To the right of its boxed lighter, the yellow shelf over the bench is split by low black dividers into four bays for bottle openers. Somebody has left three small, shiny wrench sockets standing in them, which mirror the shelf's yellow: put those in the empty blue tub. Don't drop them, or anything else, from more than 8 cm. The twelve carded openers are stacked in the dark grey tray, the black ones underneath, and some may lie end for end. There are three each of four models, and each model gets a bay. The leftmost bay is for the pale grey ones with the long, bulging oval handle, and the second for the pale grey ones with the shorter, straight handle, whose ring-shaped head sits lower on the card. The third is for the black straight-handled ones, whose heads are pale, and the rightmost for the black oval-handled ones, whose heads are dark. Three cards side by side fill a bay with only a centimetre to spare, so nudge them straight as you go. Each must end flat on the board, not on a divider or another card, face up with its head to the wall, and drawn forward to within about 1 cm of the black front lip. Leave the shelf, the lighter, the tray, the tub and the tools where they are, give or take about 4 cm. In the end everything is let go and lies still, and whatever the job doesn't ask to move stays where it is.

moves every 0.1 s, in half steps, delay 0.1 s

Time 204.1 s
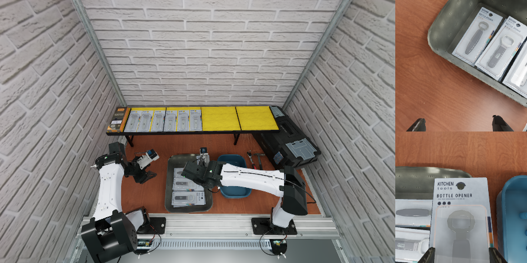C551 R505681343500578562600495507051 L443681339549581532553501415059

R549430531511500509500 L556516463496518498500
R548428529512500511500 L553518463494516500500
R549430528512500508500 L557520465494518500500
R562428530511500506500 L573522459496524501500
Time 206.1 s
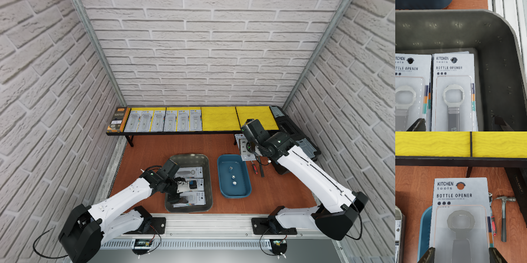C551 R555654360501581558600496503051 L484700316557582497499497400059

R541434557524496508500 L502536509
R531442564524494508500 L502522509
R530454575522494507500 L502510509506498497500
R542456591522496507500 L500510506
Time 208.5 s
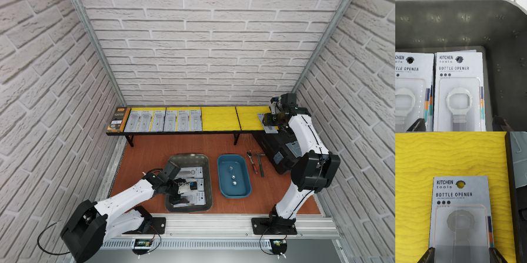C551 R595664407497582558600502502052 L484705317558582499500499400058

R517460549523500496500
R519460548523500496500
R520462549523500496500
R520462549523502496500
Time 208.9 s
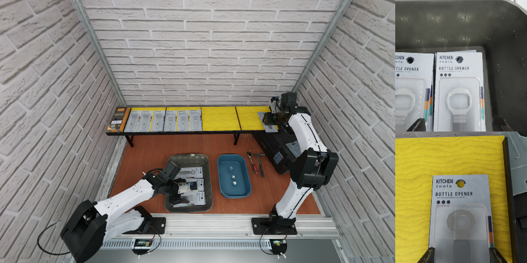C551 R596665409497581558600502503052 L484705317558582499500499400058

R521462551521502497500
R519464548520502495500
R516464542520502495500
R512464535520500495500
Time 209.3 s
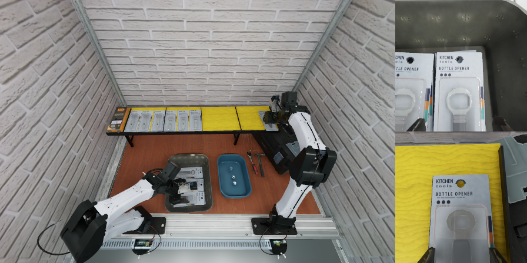C551 R597665412497581559600502503052 L484705317558582499500499400058

R512462532520500495500
R512462532520502495500
R512464532520502495500
R511462530520502495500
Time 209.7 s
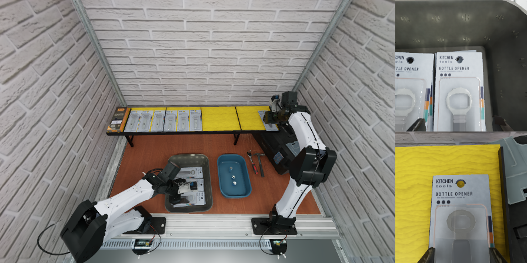C551 R597665412497581559600502503052 L484705317558582499500499400058

R510464529517502495500
R509468525514502495500
R506474519510502496500
R507484510506502497500
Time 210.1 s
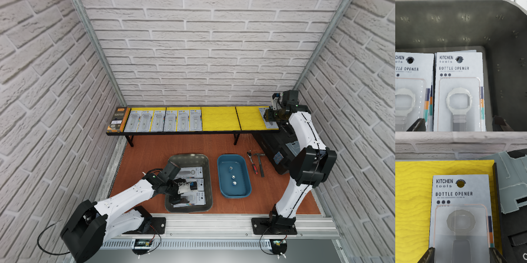C551 R598662415498577564600501503052 L484705317558582499500499400058

R504496504
hold
R501504499
hold
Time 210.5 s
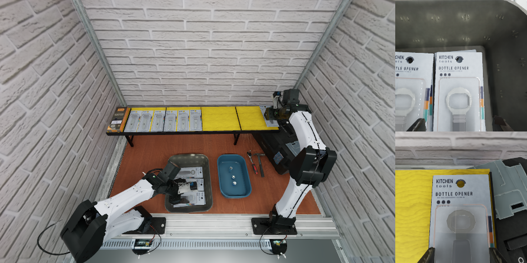C551 R599661416499576565600500502052 L484705317558582499500499400058

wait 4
R499502496
R499502496
R499502496
L500506497500498500500
L500512497
L500518500
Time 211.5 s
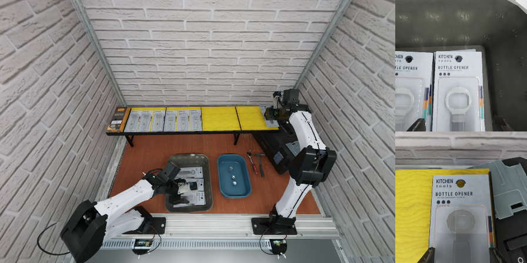C551 R599661416499576565600500502052 L484706316557582498500498400058

L503518506
R503516497499498501500 L507514510
R506526497496498504500 L508512509
R507536499494498505500 L508510509
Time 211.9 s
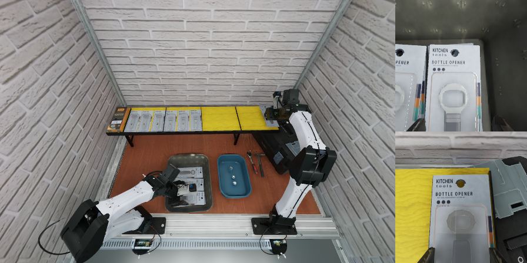C551 R600662416499577564600500502052 L483709316557582498501497400058

R504534502495496507500 L508508509
R499536501497496505500 L507506510
R496530504497494505500 L507508510
R494522505 L505514509
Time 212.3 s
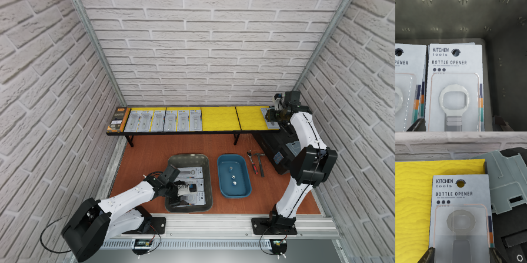C551 R601664415498577563600502501052 L484710316557582499501498400058

R493518504 L507512507
R498518504 L507514507
R503518503 L508514509
R505518503 L507514510
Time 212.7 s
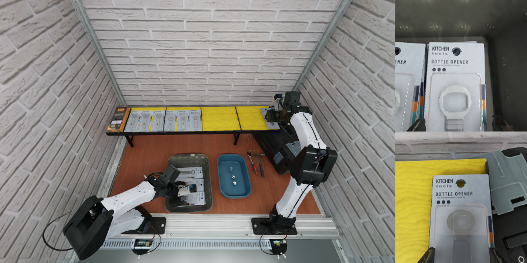C551 R601664415497577563600502502052 L484712316557582498501497400058

R503518503 L507508510
R498518504 L507502510
R496518504 L507500507
R496518504 L505500506
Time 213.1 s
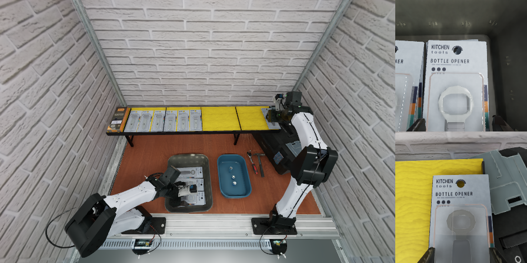C551 R602664415497577564600502502052 L484713316557582499501498400058

R496518504 L505502506
R496518504 L503502506
R496516501 L503502503
R496516498
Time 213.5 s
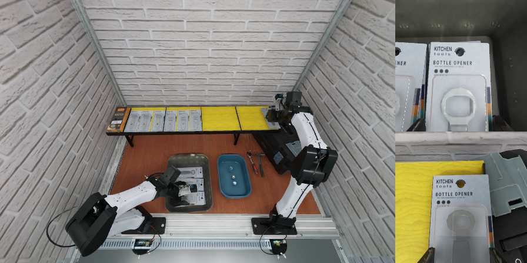C551 R602664416496577564600502503052 L484713317558582499501499400058

R497516497
R497516497
R497516497
R496516496
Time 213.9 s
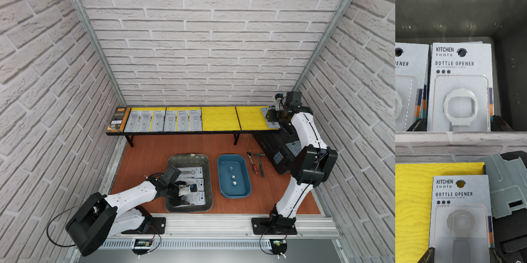C551 R602664416496576565600503503052 L484713317558582500501499400058

R497516494
R497516494
R496516493493500501500
R496516493493500501500
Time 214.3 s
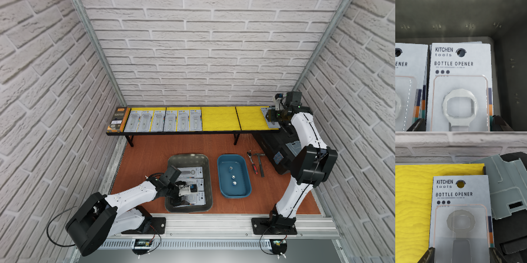C551 R602664416496576565600502503052 L484713317558582500501499400058

R497502497497500500500 L500500500500498500495
R500490500 L500500500500498500495
R489490499 L500500500500500500494
R476490494 L500498503500500500494
R481492493 L499498501500500500494
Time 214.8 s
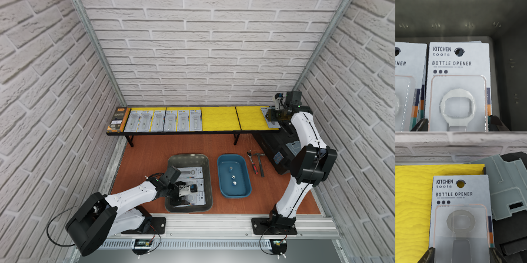C551 R602664417496576565600503503052 L484713317557582500501499400051

R481492493 L499498501500500500494
R482504492 L500472503500500500495
R484516491 L501446504500500500495
R484516491 L502430509501496499507
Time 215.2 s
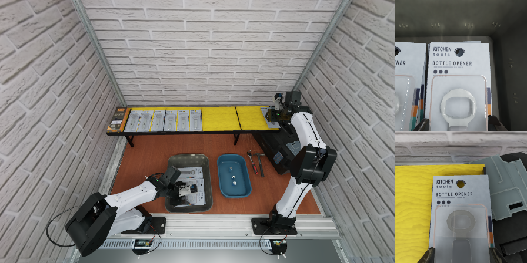C551 R602664417497575566600501503052 L484712317557582499502498400050

R484514491 L505424514501490499500
R484514491 L498450513497474500500
R482514489 L494470511494460503500
R488514489 L494480514494450503500
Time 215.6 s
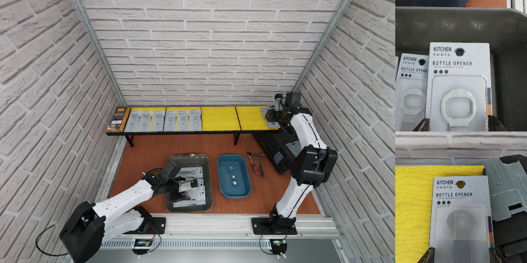C551 R602664417497575567600501503052 L485703320558581505508501400050

R492514488 L496482520496446501500
R495514488 L494486527496440501500
R501514489 L493488531499438501500
R498514489494500503500 L494488535500436500500
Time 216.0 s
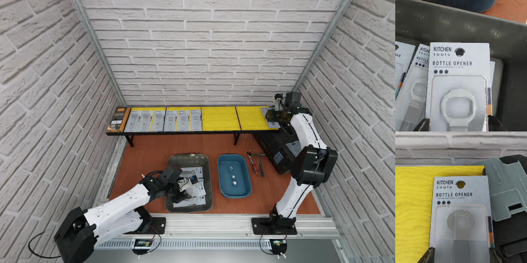C551 R602664417497575567600501503052 L485701321553583518534499406050

R498514489 L495486539503434497500
R495514488494500503500 L496484541504434496500
R495514488494500503500 L498482542506434495500
R493514490494500503500 L498482545506434495500
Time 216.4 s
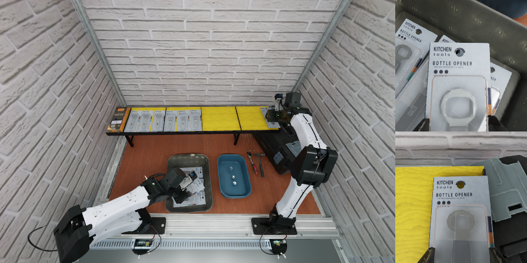C551 R602664417497574567600501503052 L484701323544584531558499418050

R495514488494500503500 L500482548507434496500
R495514488494500503500 L502480550509434495500
R495514488491500502500 L506476551512434492500
R495514488491500502500 L504476550513432491500
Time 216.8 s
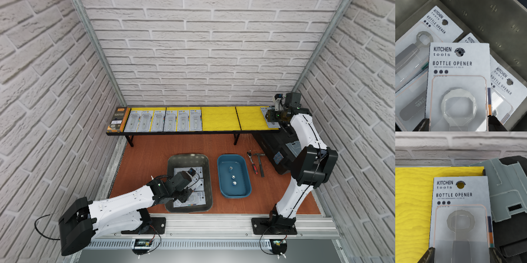C551 R602664417497574567600501503052 L483703327531586541578501438050

R495512488491500502500 L504480550513432491500
R495514488491500502500 L503480548513432491500
R495512488491500502500 L502482550513434491500
R496514487491500502500 L500484545512434492500
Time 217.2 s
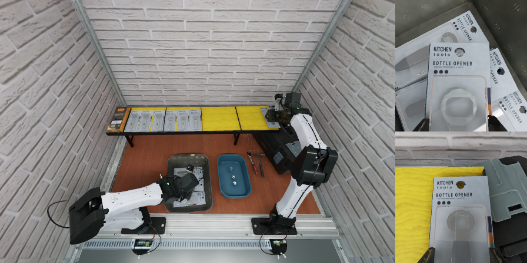C551 R602664417497574567600501503052 L483704331517585550593503463050

R498512489493500504500 L498488542512436495500
R498510491494500503500 L495490537510438496500
R498510491 L490492531511442498500
R495510491 L489500523510458499500
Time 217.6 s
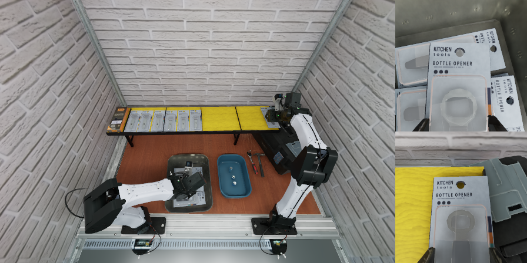C551 R602664417497574567600501503052 L484705335504584554600501491050

R498510491 L489504518511472501500
R496510493 L489506515510484502500
R498510491 L494506514510490502500
R496508493 L495502512508492503500
